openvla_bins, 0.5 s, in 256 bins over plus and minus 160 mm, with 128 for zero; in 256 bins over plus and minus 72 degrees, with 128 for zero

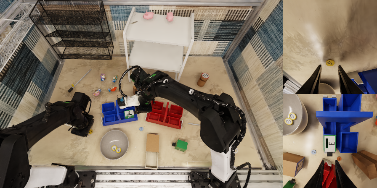R -17 75 712, -32 53 78, -17 -85 50, 28. L -267 181 730, 1 52 86, 25 -83 50, 38. Camera 744, -1 -52 -86

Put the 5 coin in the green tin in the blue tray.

128 128 128 128 128 128 76 128 135 134 127 128 128 101
